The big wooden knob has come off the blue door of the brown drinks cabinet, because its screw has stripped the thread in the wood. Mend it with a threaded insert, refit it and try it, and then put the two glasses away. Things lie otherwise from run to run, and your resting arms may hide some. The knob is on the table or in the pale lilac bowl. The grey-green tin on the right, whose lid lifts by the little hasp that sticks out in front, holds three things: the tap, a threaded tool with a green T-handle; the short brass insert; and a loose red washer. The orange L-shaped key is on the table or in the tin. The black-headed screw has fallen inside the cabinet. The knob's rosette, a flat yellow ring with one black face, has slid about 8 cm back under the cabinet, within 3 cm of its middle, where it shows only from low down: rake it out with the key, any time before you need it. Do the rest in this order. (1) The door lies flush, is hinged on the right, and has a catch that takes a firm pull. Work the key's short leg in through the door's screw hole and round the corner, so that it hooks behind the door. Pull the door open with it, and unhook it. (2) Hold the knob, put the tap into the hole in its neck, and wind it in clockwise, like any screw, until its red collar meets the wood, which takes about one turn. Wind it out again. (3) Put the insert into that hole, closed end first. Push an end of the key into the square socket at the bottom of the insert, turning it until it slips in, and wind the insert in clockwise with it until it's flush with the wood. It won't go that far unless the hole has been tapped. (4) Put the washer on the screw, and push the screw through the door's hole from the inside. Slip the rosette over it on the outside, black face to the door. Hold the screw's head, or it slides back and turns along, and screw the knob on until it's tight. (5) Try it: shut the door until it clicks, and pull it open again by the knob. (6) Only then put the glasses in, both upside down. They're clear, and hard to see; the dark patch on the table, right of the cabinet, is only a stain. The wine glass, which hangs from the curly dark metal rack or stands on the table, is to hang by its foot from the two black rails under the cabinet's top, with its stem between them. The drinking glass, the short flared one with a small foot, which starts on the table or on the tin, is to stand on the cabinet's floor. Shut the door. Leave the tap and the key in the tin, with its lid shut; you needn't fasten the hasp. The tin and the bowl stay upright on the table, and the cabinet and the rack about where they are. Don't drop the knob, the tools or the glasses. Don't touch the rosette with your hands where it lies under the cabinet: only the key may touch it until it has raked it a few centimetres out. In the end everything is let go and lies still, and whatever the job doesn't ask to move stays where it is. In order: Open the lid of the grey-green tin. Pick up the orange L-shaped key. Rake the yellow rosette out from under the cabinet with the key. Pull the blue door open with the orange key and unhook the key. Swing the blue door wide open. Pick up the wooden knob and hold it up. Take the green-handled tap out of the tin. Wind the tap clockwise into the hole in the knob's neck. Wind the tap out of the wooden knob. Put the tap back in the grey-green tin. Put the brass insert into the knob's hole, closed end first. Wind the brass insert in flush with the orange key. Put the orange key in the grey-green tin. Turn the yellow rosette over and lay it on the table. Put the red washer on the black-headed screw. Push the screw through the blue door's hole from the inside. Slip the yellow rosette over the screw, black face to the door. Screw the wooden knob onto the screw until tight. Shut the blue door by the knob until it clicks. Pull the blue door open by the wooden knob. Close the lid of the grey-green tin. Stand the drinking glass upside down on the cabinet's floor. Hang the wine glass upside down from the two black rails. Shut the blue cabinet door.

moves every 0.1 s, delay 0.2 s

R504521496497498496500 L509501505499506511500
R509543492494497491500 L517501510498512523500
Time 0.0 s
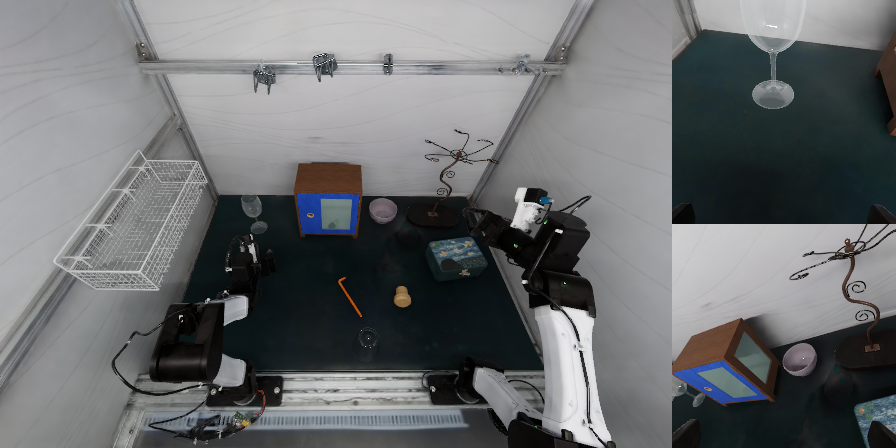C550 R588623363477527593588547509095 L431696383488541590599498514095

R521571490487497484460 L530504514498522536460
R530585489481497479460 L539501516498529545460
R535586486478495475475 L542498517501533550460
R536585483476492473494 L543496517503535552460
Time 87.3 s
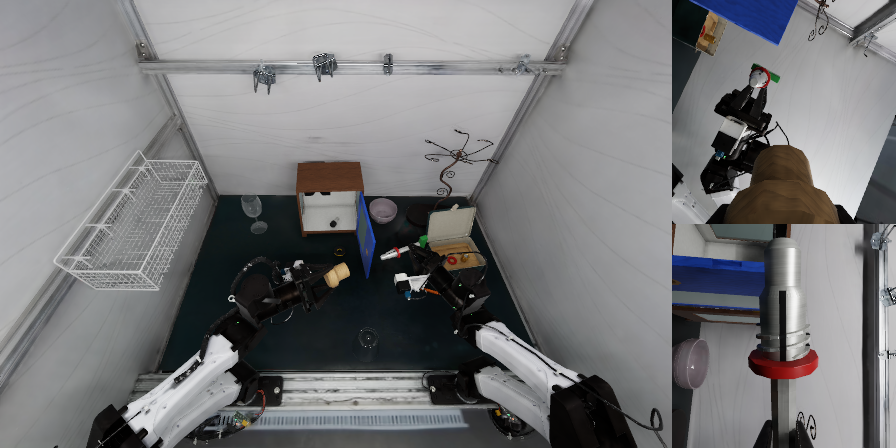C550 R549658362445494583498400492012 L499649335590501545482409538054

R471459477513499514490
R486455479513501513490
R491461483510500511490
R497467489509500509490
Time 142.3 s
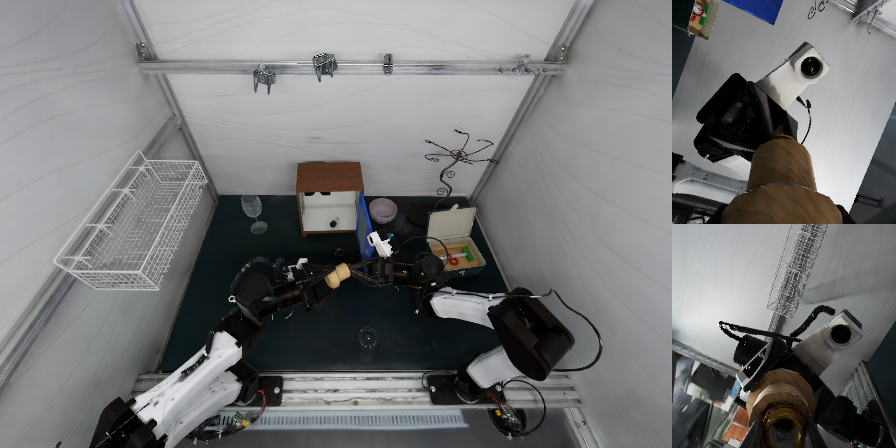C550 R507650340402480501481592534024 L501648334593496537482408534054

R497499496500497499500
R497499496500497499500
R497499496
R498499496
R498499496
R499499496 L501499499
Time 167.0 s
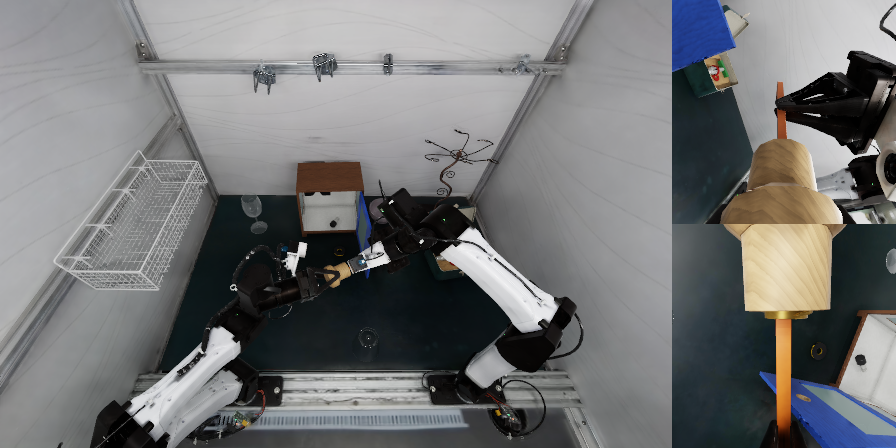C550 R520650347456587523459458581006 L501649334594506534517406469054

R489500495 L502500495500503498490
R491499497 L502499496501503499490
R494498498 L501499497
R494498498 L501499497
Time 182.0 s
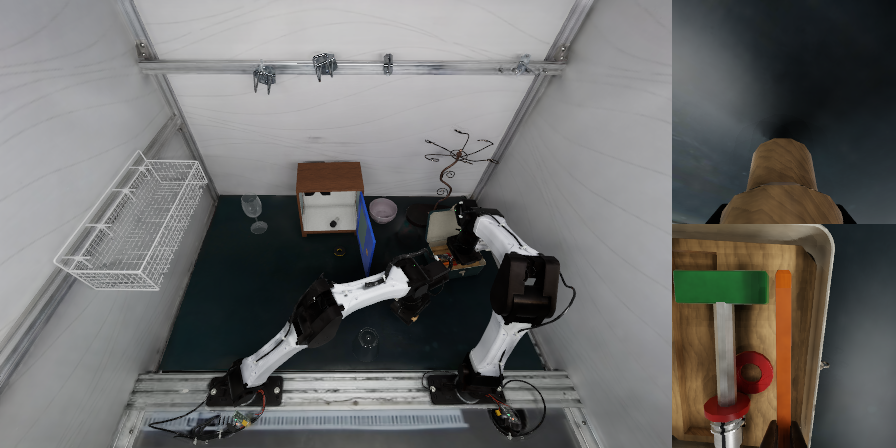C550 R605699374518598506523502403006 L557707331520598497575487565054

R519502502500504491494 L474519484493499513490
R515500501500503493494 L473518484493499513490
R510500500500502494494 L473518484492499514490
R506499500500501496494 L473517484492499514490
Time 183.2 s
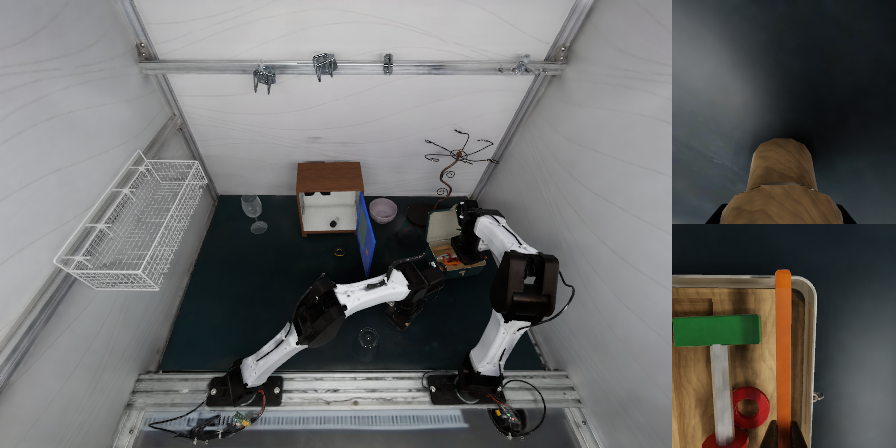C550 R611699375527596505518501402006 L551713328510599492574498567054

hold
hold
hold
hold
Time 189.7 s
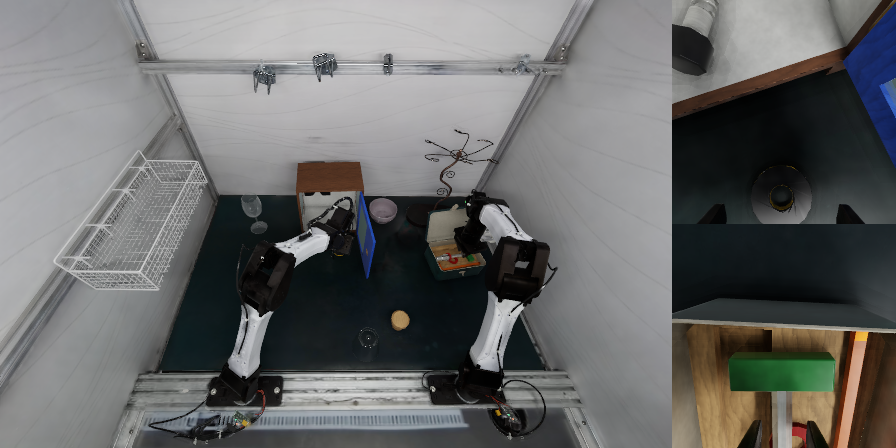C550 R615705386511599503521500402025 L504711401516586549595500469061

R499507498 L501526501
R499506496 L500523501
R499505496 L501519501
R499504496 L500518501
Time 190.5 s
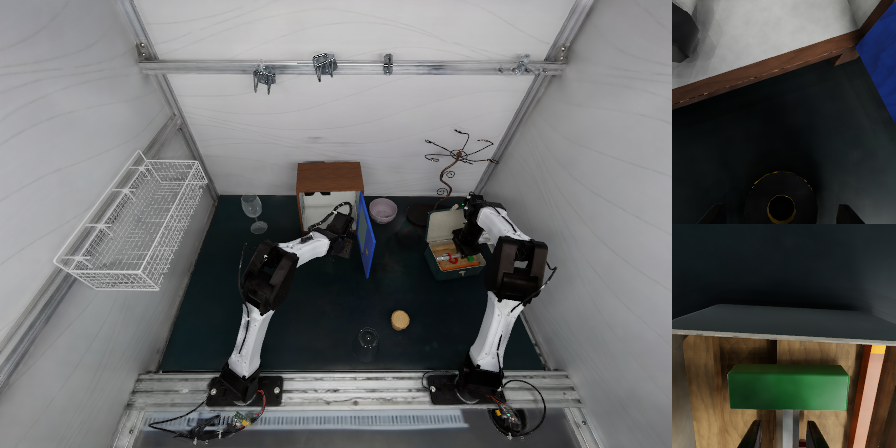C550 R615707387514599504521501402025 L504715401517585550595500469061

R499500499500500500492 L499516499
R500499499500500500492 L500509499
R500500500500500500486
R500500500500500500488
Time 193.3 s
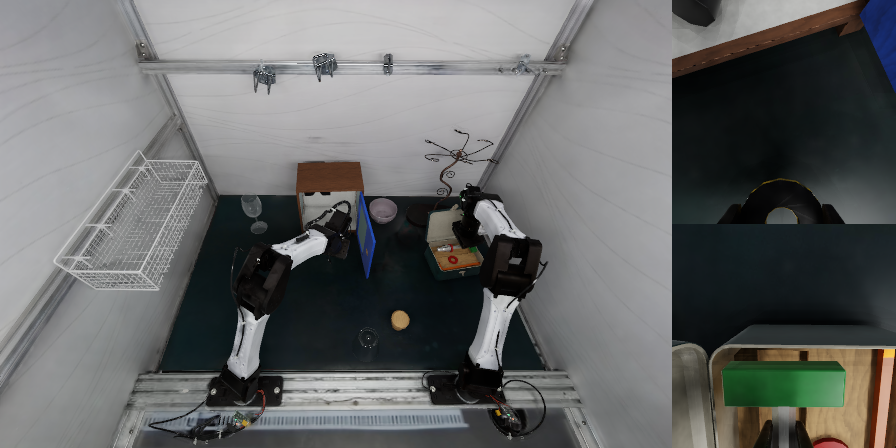C550 R617702393523597506517502401012 L500711392513589544595501470044

R502509500 L492472436509497494490
R502509501 L490474435509495495490
R501513502 L489475435509494494490
R501515502 L489477434509493493490
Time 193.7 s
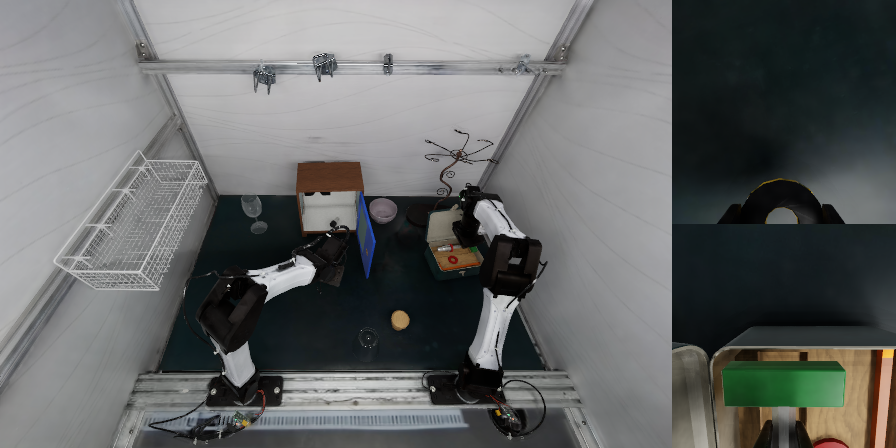C550 R617703393523597505516502401012 L495708365514590542595500469044

R500513503 L489477436509491491490
R500512502 L489478436509489491490
R500512500 L492476439511487487490
R499513498 L493475440512486485490
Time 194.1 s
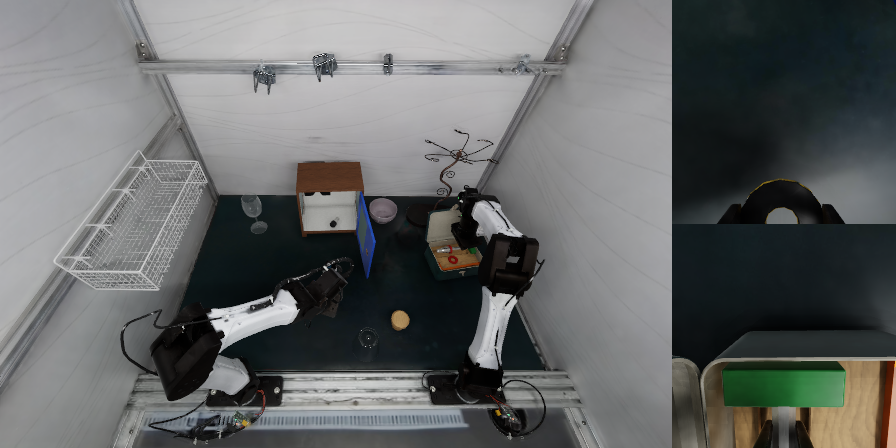C550 R617705394524597504516500401012 L493703341518587546595497469044

R499510499 L504467446513485476490
R499508499 L514460453513484467490
R499506499 L529449463511484454490
R499505499 L539441471509485444490
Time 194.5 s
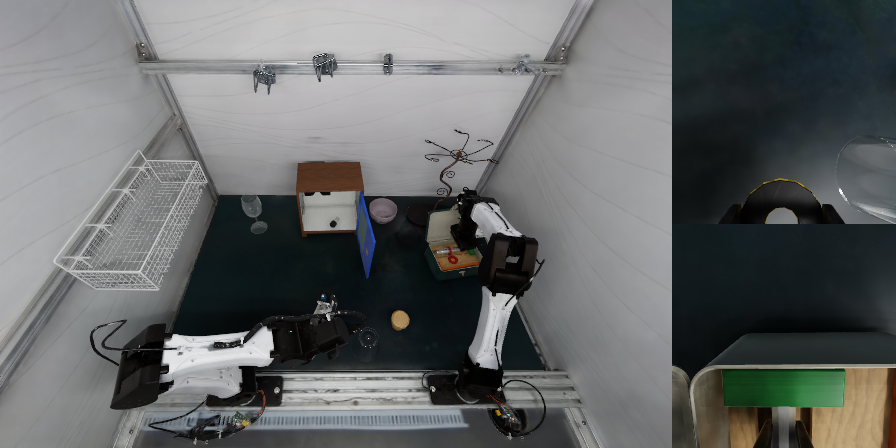C550 R617707393524597504515500401012 L496696317531579554594484470044

R499505499 L545441495507489443490
R499505499 L548443515506493445490
R499504499500500500514 L542442534506495448490
R499502499500500500509 L539436540508499450490
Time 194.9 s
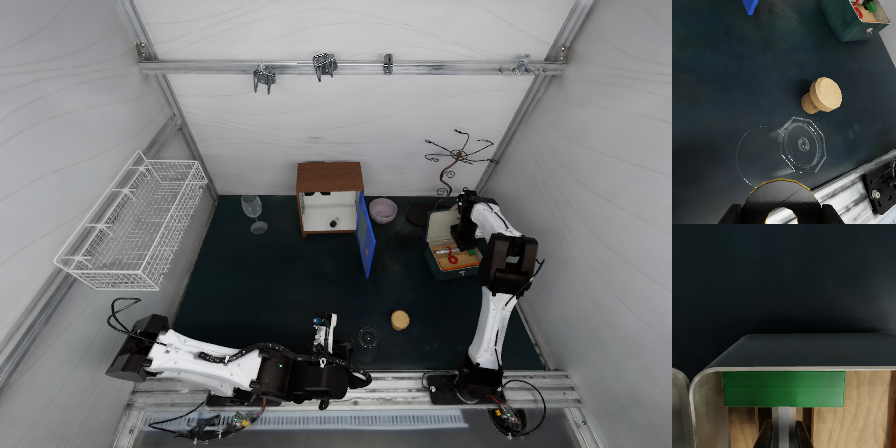C550 R617708393524597504515500401012 L508685306557557560581448472044

R500502499500500500507 L537432544508504450490
R500500499 L536430545509507450490
L534425550511508449490
L533420552512510448490
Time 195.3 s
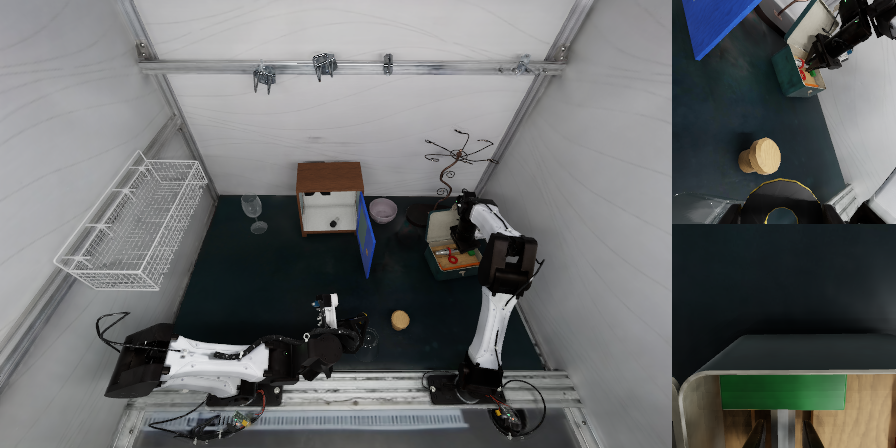C550 R617709393524597504515500401021 L518677321569531566557421477044

R499483497498500500500 L526424556512508451490
R499467493497500501500 L521424558511505452490
R500463497499500500500 L516439537509505462490
R500468500501500500500 L511458517506505473490
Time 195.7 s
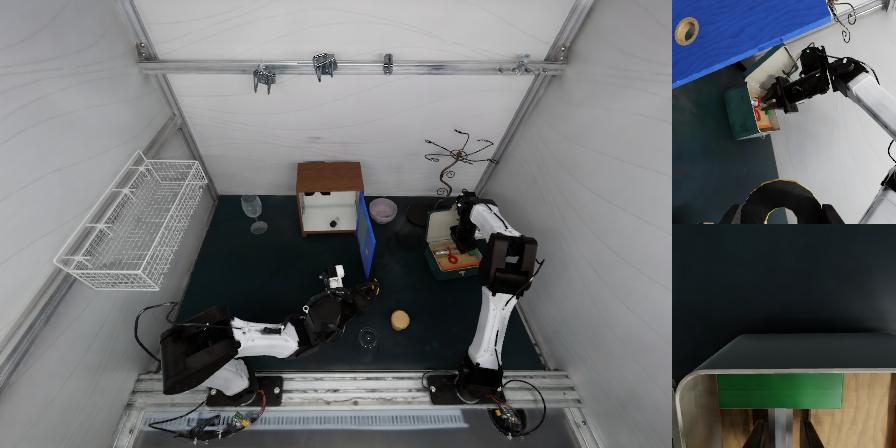C550 R617708393524597503515499401021 L528672344574507567529407477044

R499482497 L504465499506505482490
R499487497 L501466495506503486490
R500489498 L498465495507502488490
R500489500 L498467496507501489490
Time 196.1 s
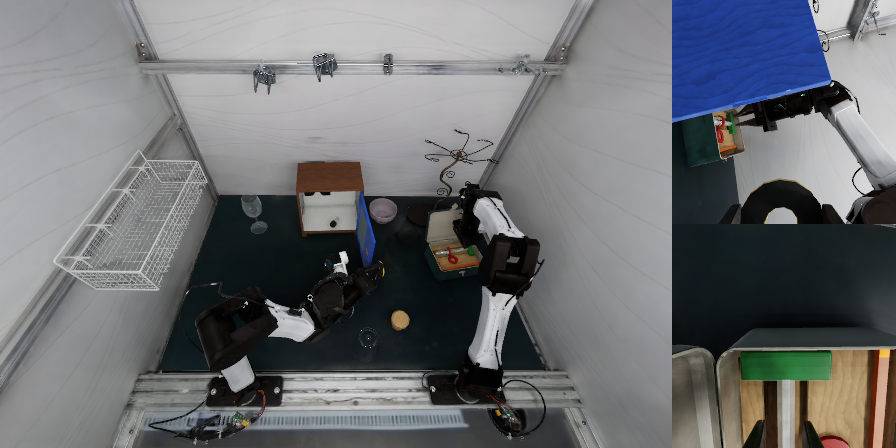C550 R617701393524597503515500401021 L532668352575494566512403477043

R500489501 L498470496506501490490
R500489501 L498471497506501491490
R500491501 L498475497505501492490
R500493500 L498479497505501494490
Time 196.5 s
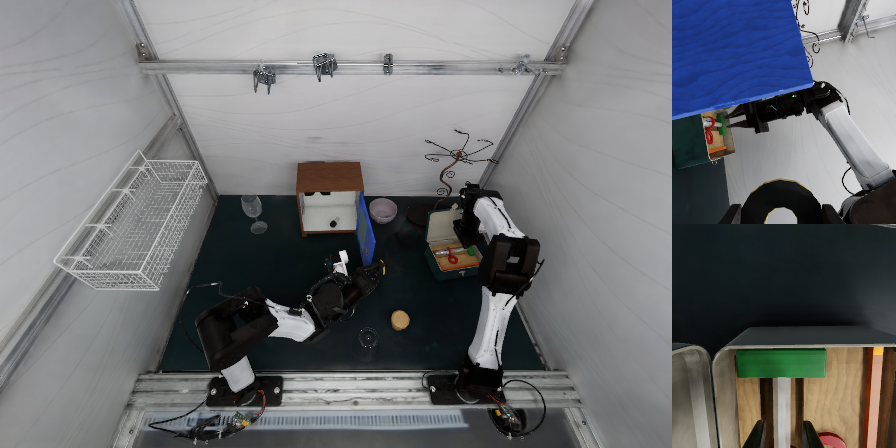C550 R617700393524597503515499401021 L532666352575490566508403476043

R500494500 L497485497503500496490
R500495500 L498489498502500497490
R500496500 L498493499
R500496501 L499498499
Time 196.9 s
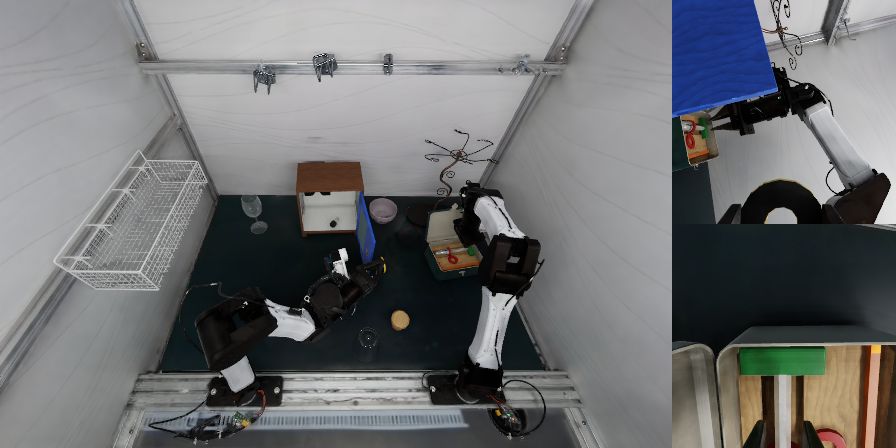C550 R617700393524597503515499401021 L532661352574483565502404473043

R500498501
L500502500
L500502500
L500502500
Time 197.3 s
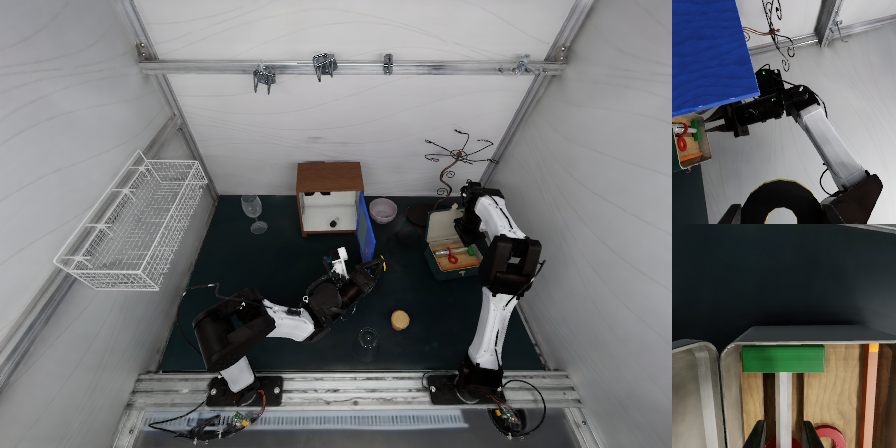C550 R617698393524597504515500401021 L531659351574481564500404472043

L500503500
L500502500
L500503500
L500503500
L500503500
L500503500
L500503500
L500502500
L500502500
L500502500
R502497484
R504493469500499500500
R501488456498499502500
R497483456498500504500
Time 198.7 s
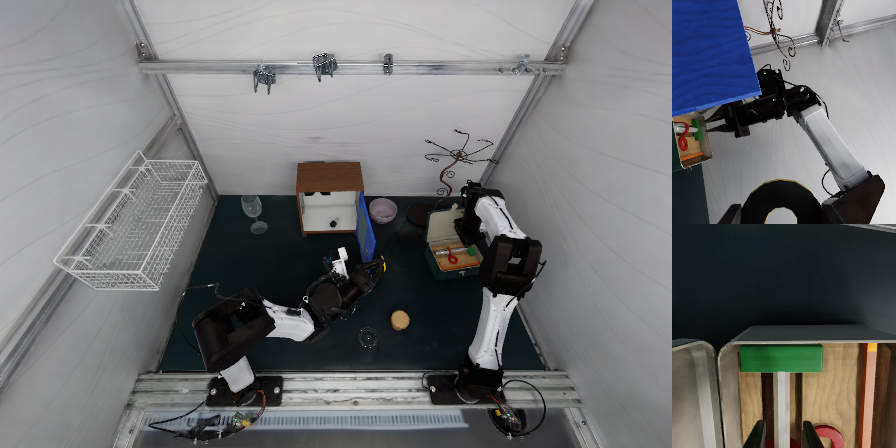C550 R617699391524597503515499401021 L532660351574482564501404472043

R490481462500502510539
R482483463500504515539
R461482463502506524521
R442480463504507531500
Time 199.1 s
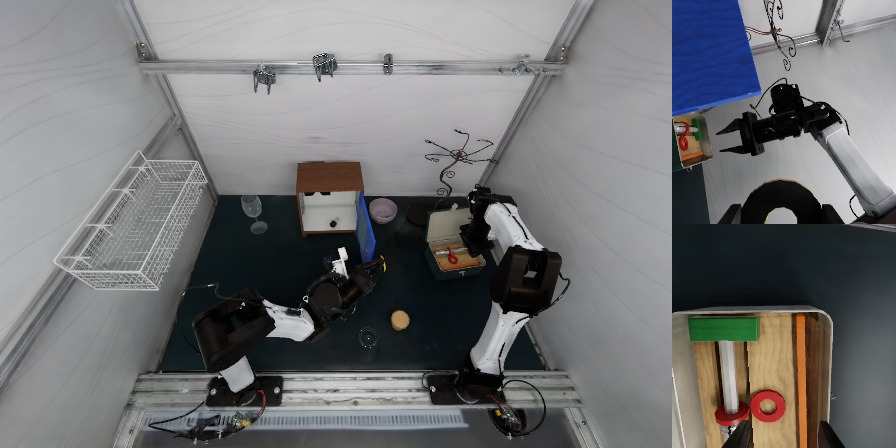C550 R615691379520598505515502401049 L532660351574482564501404472043

R426483468506505535500
R418486474507502536500
R410489477505496537500
R409490478504493538500
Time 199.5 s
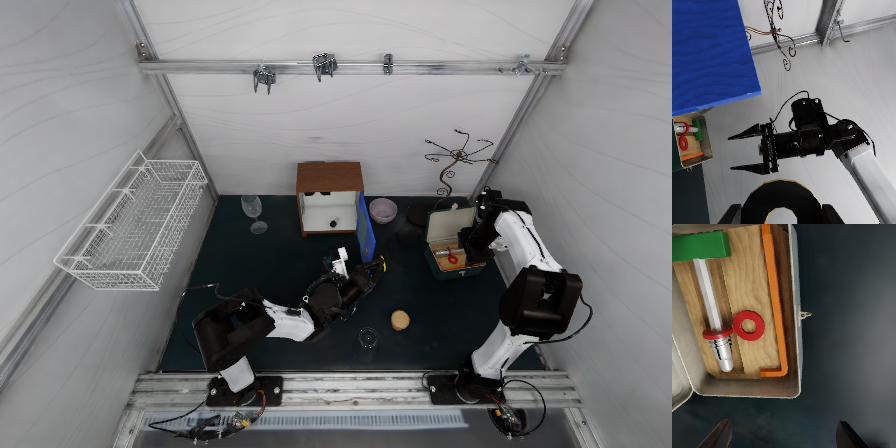C550 R600683369496599513508513401059 L532660351574482564501404472043

R410484476503489541500
R410477472503485544500
R415465469498482549500
R421455466493479554500
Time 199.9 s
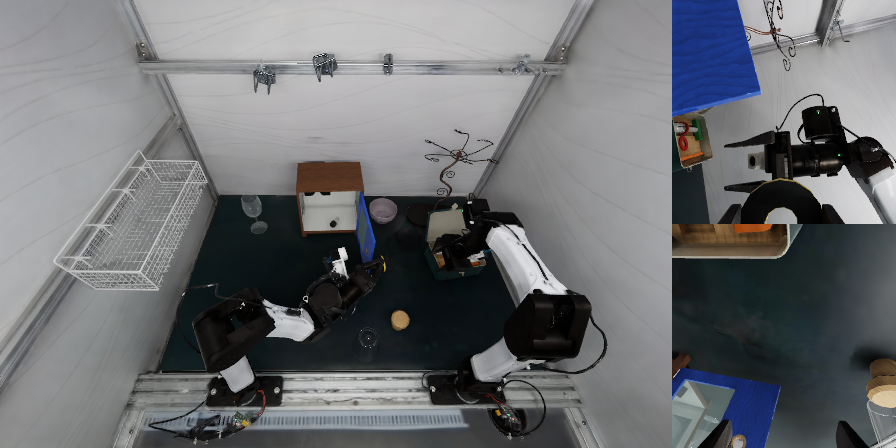C550 R573678361462591516510522403059 L532660351574482564501404472043

R438444472489480557500
R451436477488480559500
R464454488492485545500
R472475493497490531500
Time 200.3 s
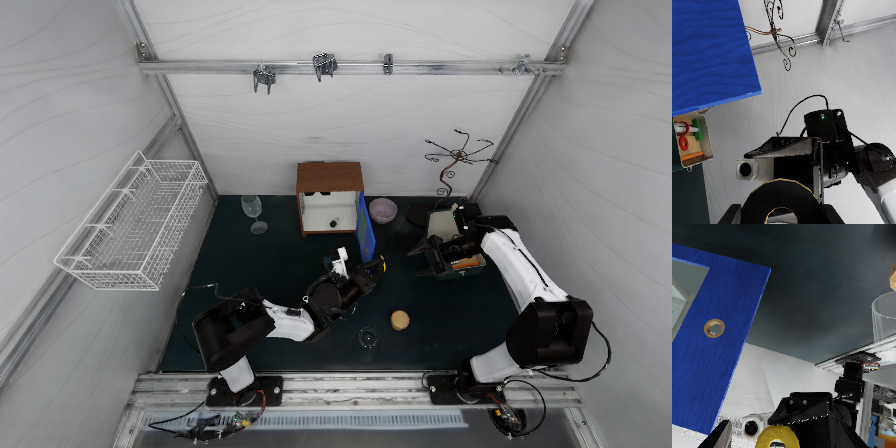C550 R552666353423563503517526405059 L532660351574482564501404472044

R478487494499495519500
R479492494498497512500
R485495496498498509500
R491495498498500507500
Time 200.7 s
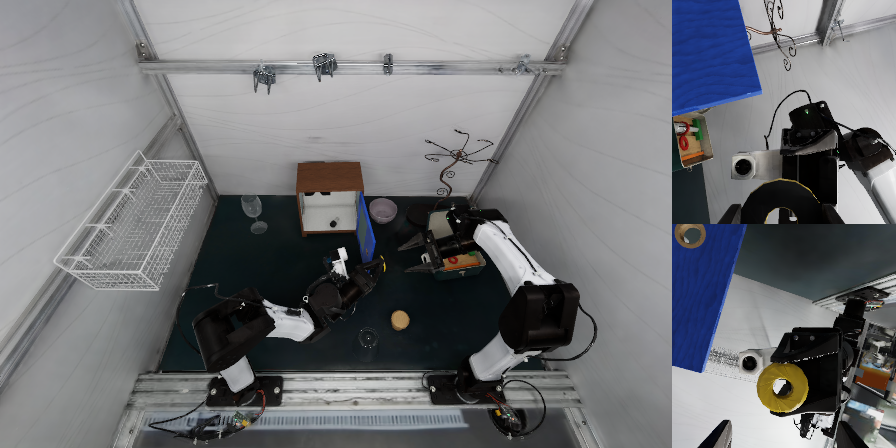C550 R544658351409541492520528406059 L531660351574482564501404472044

R496495500498500506500
R497497499497500505500
R497497499497500505500
R497497499497500505500
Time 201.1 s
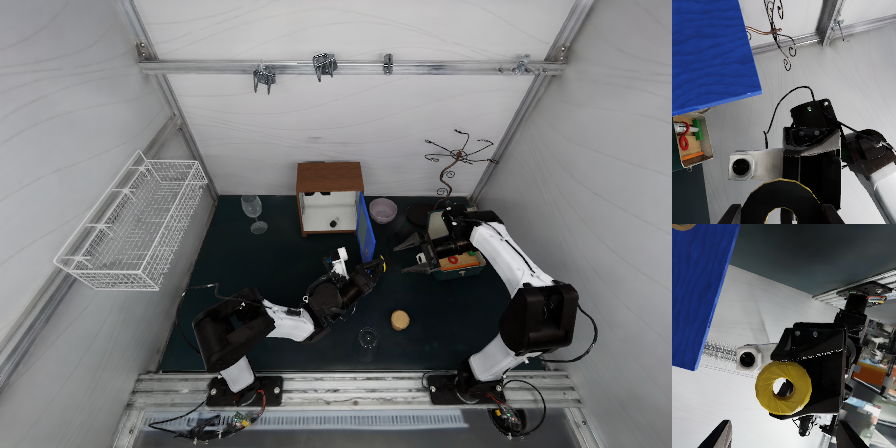C550 R542658351408539492521529407059 L531660351574482564501404472044

R498498499497500504500
R498500499497500503500
R499502499497500502500
R500503499
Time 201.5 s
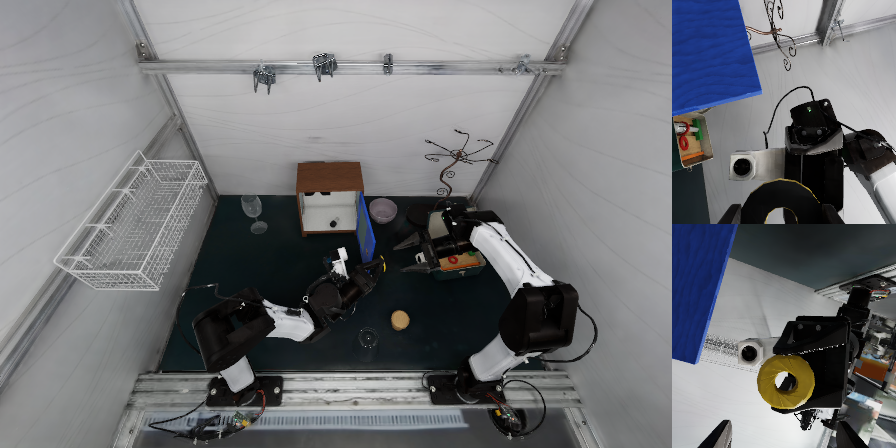C550 R541656350407536492520530407059 L531660351574482564501404472044

R500503500
R500502500
R500503501
R500502501
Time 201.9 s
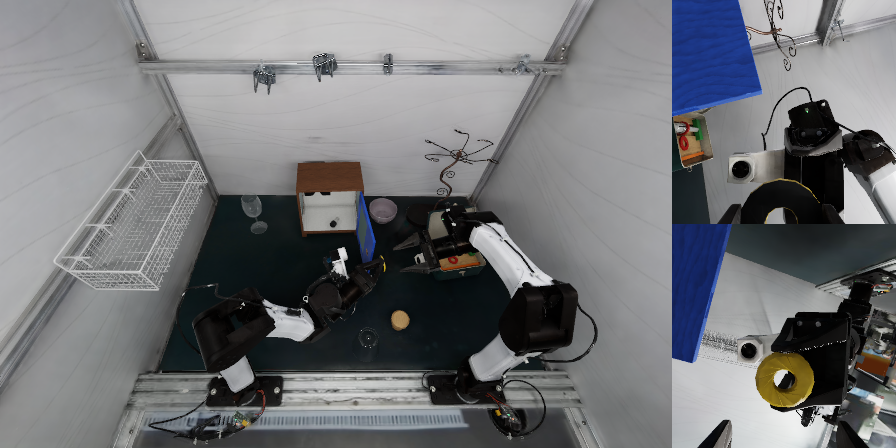C550 R541656350406534491519529406059 L531660351574482564501404472044

R500502500
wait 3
R491504504503501499500
R482507508505502499500
R476505506506502500500
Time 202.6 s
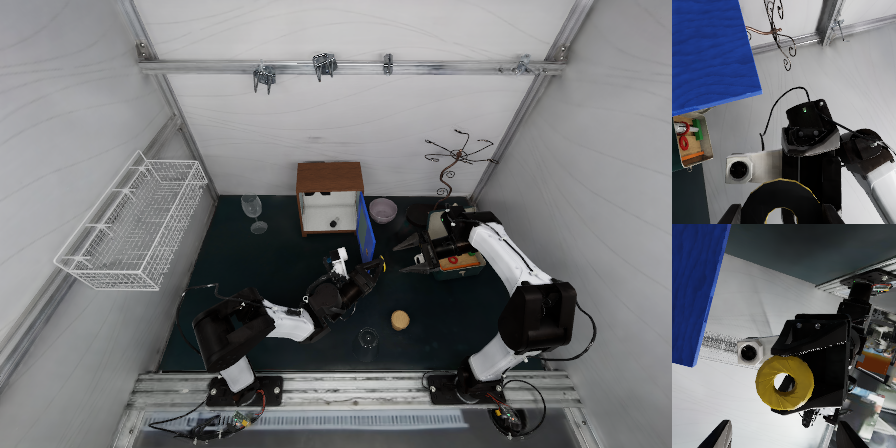C550 R541657350406534491519527406059 L531660351574482564501404472044

R475498504507502500500
R481495502506502500500
R485496501504501500500
R492496503504502499500
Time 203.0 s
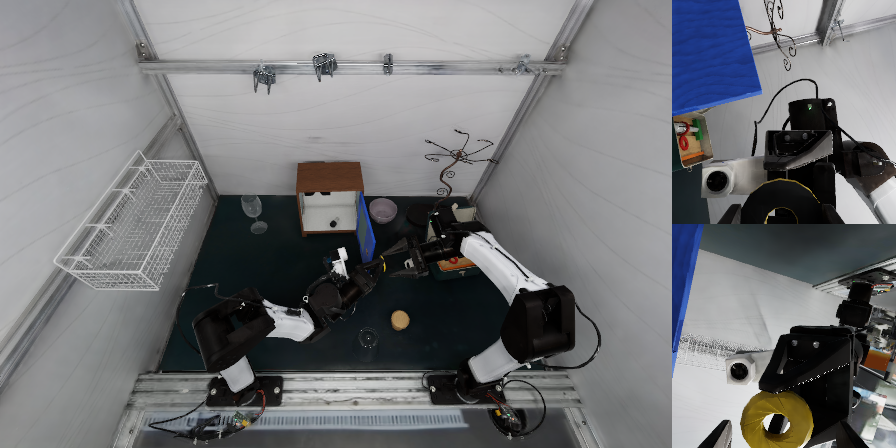C550 R533661349406533489520525405059 L531660351574482564501404472044

R496496505505502499500
R499495505506502499500
R501495504506501499500
R501495503506501499500
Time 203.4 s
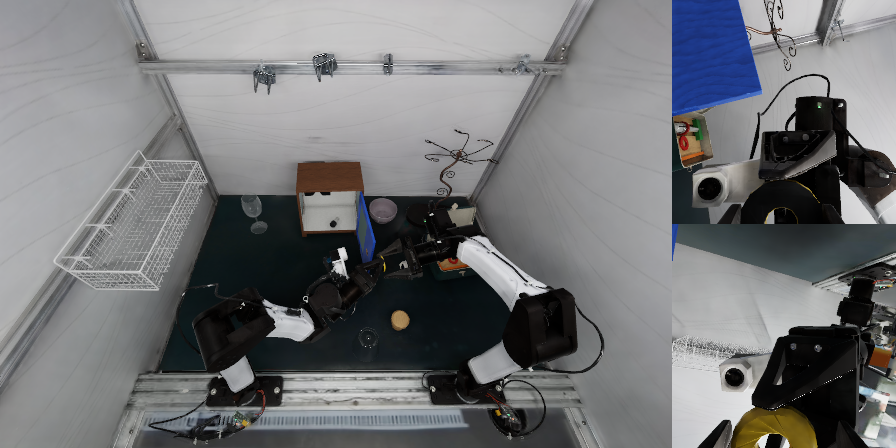C550 R530661348406533488520523405059 L531660351574482564501404472044

R501495503506501499500
R501495502506501499500
R500495502505501500500
R500498502503500500492
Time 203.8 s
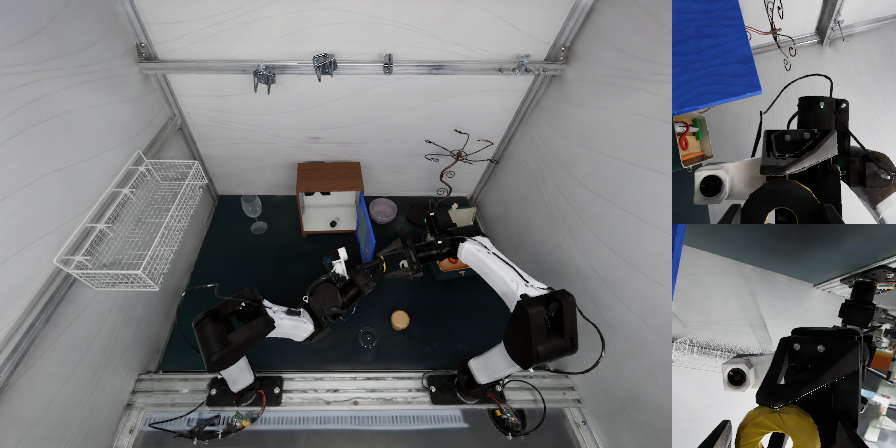C550 R530661348406534489520525405059 L531660351574482564501404472044

R500500502501500500492
R500501501499500500484
R500501501499500500484
R500501501499500500484
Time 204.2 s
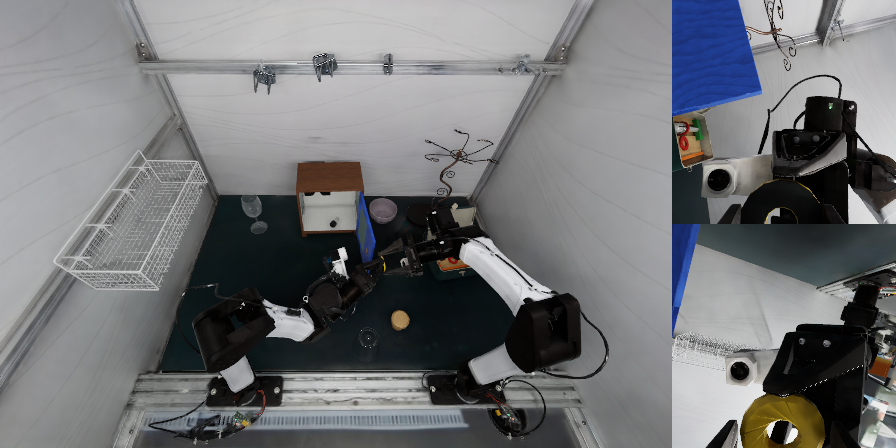C550 R530660349406534491519528406049 L531660351574482564501404472044

R500501501499500500484
R500501500499500500492
R500501500499500500492
R500501500499500500492
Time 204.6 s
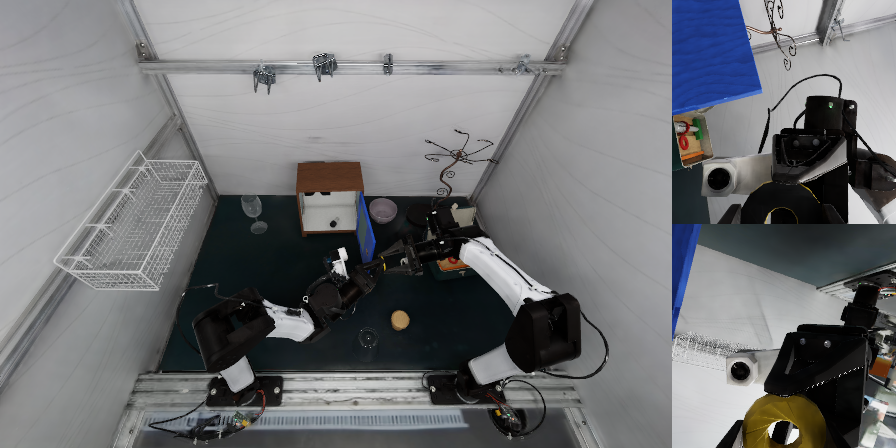C550 R530660349406534491519528406044 L532660351574482564501404472044

hold
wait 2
L500500500500500500520
L500500500500500500520
L497498498501499500514
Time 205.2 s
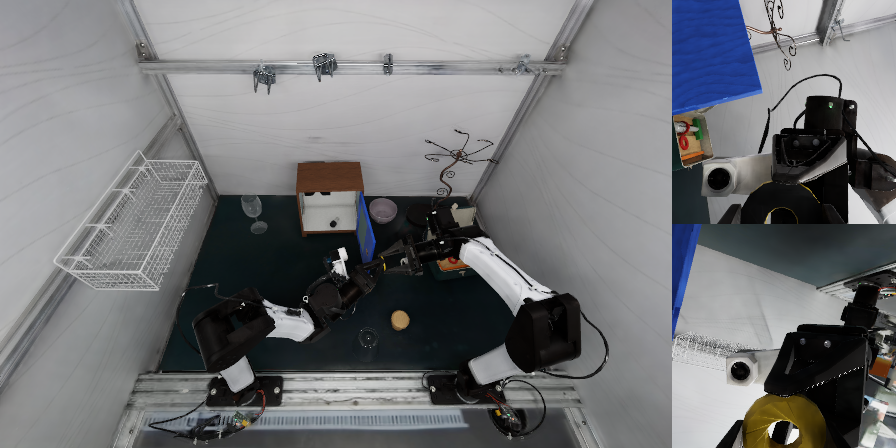C550 R530660349406534491519528406044 L532660351574482564501404472046

L493497495
L481507487501498503500
L471517482500497506500
R517501499499498498490 L464528480504497517492
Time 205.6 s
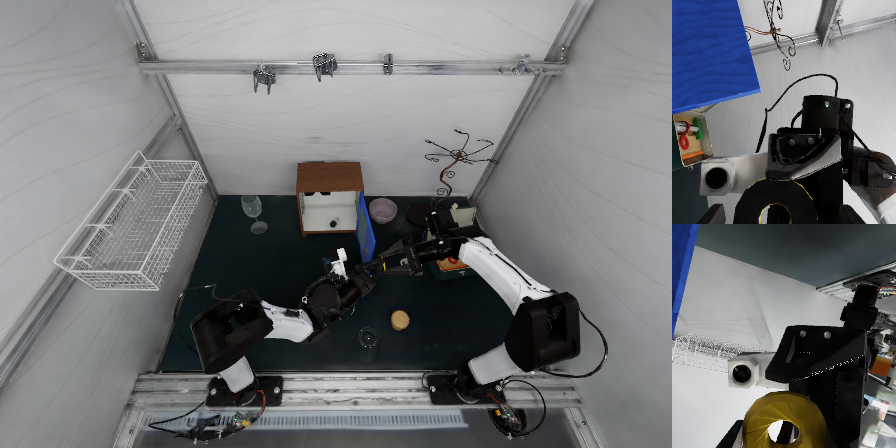C550 R530660349407534491519527406044 L530660350574482564501404472062

R533503497498496495490 L463531482508497526492
R548513511516491485490 L465532505513496537484
R556524519535485477490 L468537528515495545487
R552535517546477467490 L470542549514494548493
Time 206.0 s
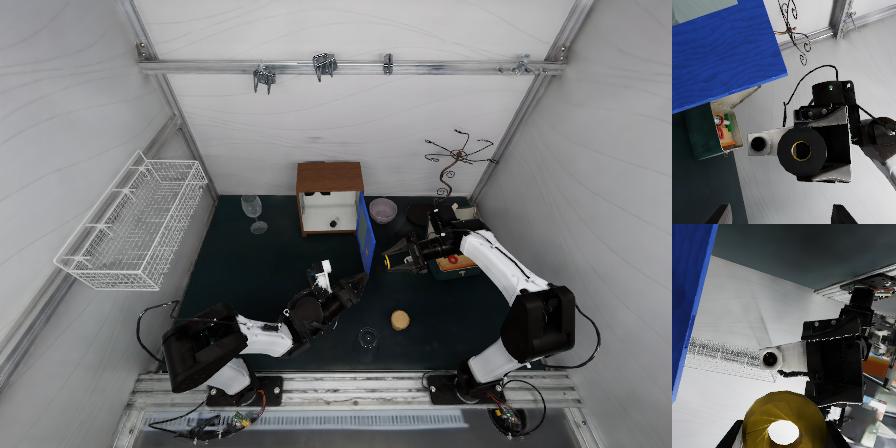C550 R536661351408537491521527406044 L518666343574491566517407468052

R549543513549473460490 L473545553512496548500
R541550517548470455490 L476538555511500545500
R537552525549469454490 L477538557509501544500
R530553530548466453490 L478539559506503542500
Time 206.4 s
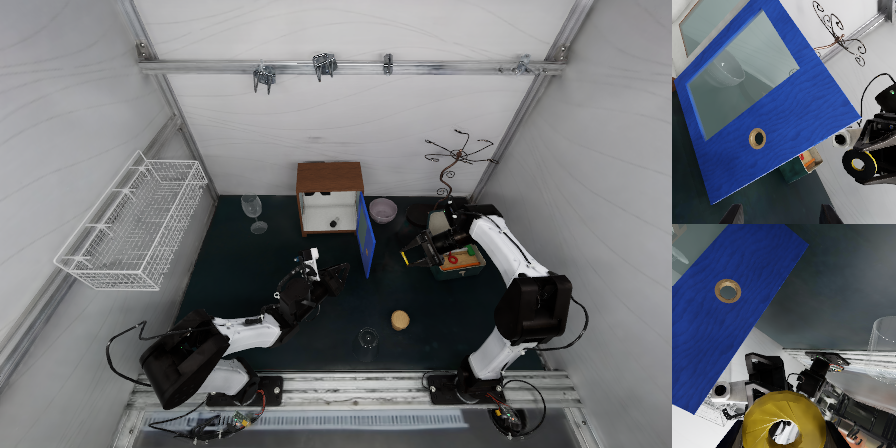C550 R550669359424565497546551427044 L505674359566510575556428460043

R527553533547465452490 L479539559504503541500
R523557535544465451490 L480539560502504539500
R521561536541465451490 L480540560500505538500
R512560529534469459490 L481541562498505536500
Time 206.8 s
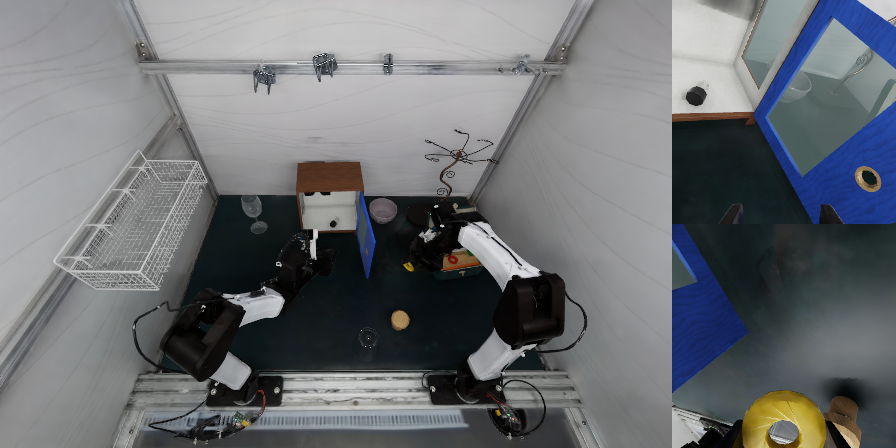C550 R557688363458591507586542470044 L496683380555528579581458458043

R504555525528473467490 L481542562497505534500
R502545519520482478490 L491537562498505528500
R503538514512490486490 L499532562499504521500
R505525512508496492490 L507531548498504514500
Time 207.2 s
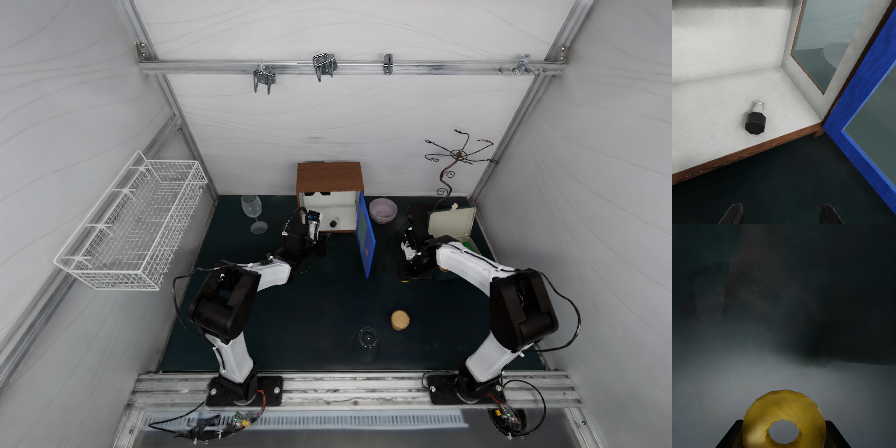C550 R558709365488597521599510509044 L491692402544544578589488457043

R504516510506498495490 L510532533497503509500
R503509508506498496490 L506530518496502505500
R502507506506498497490 L503525512496501503500
R502506505505499497490 L500518508497500502500
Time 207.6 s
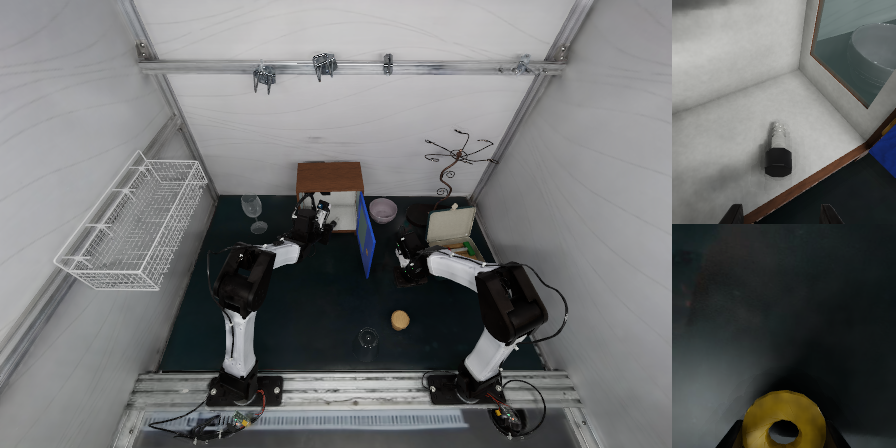C550 R559717366494597525599503514044 L493698417542549577588500453043

R502505504504499498490 L499512507
R502503504503499498490 L499509506
R503503503503499497490 L499509505
R503503502502499497490 L499510505
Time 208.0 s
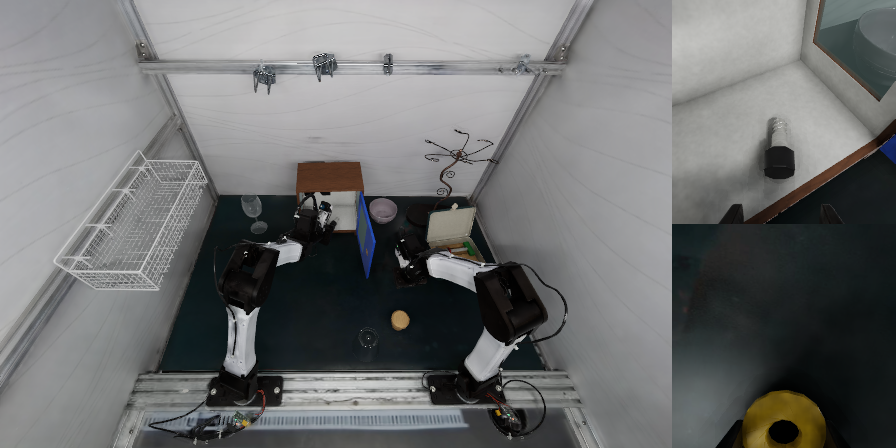C550 R559718367494596527599502515044 L494701418541551576588500452043

R503503501502499497490 L499511505
R503503501501499498515 L499510504
R502503500501499498515 L499507501
R501501501501500499511 L499503500
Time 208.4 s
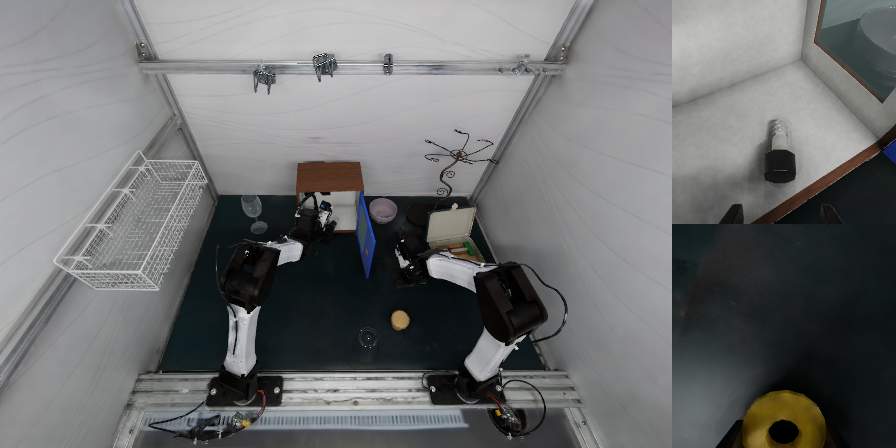C550 R559718367495596528599501515045 L494703419541551575588500452043

hold
hold
hold
hold
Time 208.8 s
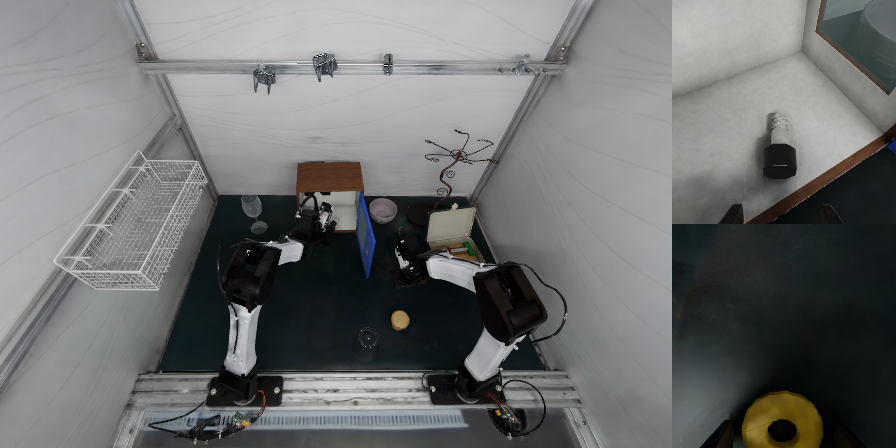C550 R559718368495595530599500516057 L494704419541553575588500452043

R500501498
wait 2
R502484495497499499500
R504467492495499498500
R504450492496499499500
R502436496499499502500
R515429504502500503492
R530429509503502504492
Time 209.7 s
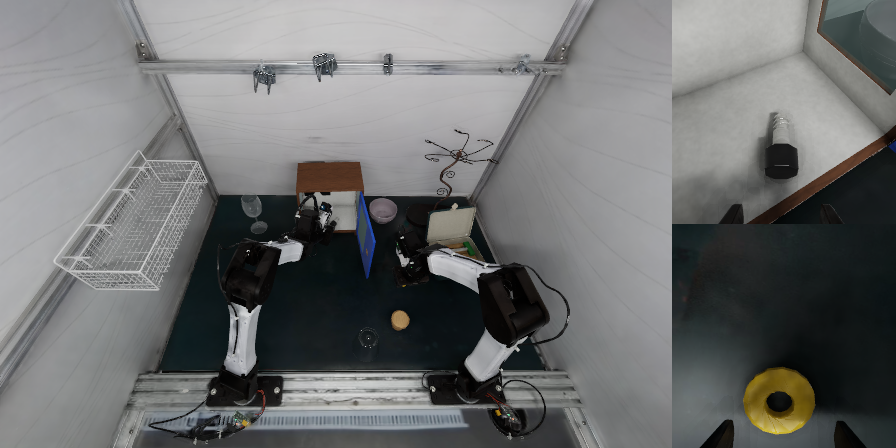C550 R560712366498597525599498516057 L494704419541553575588500452043

R549443517503505504490
R560456521503506503494
R566466528506506503500
R568469535510505503500
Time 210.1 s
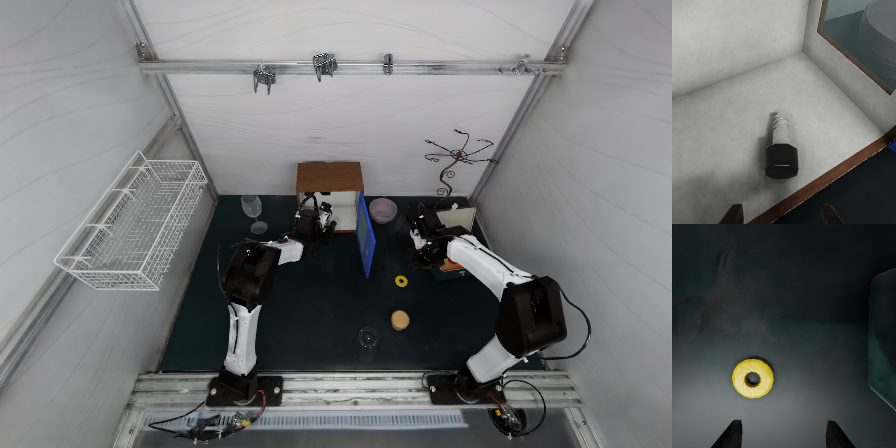C550 R570694371497595530599500510046 L494704419541553575588500452043

R572486536511507501500
R575503534510510500500
R553519524509507500500
R531527517508503500500
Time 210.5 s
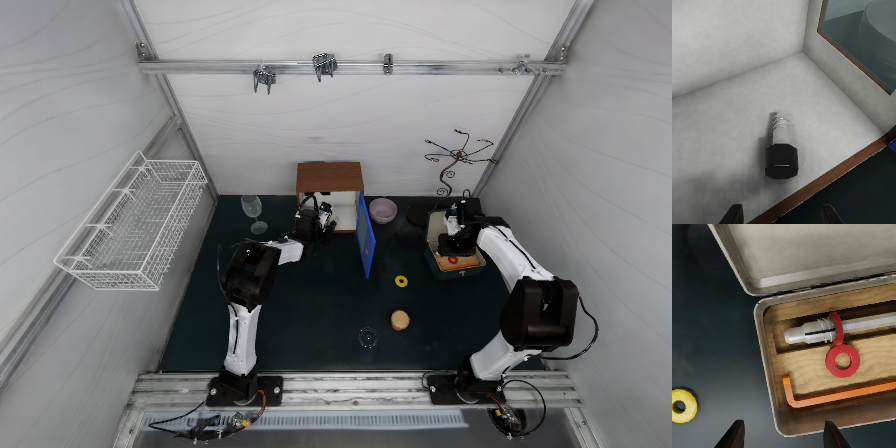C550 R595689380502593536600499497045 L494704419541553575588500452043

R509520509506499501500
R500509509506498502500
R500497511506498502500
R499493510506499502500
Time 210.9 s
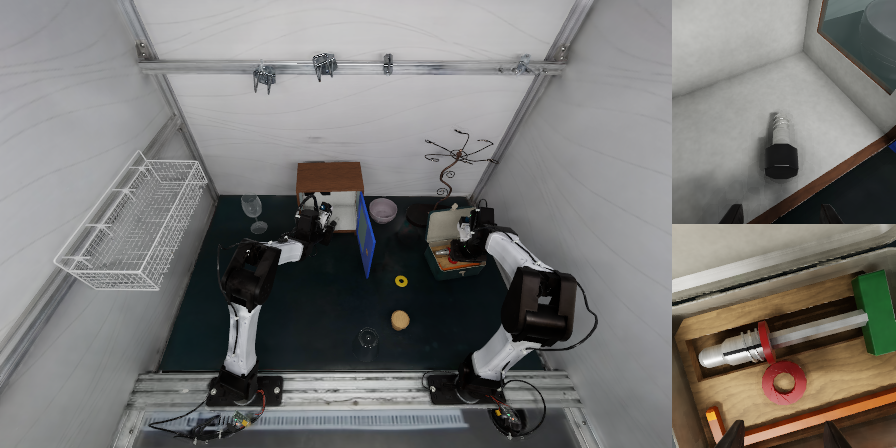C550 R606699381505593536600498490045 L494704419541553575588500452043

R499492509505499502500
R499492507504499502500
R500493506504499502500
R500493506503499502500
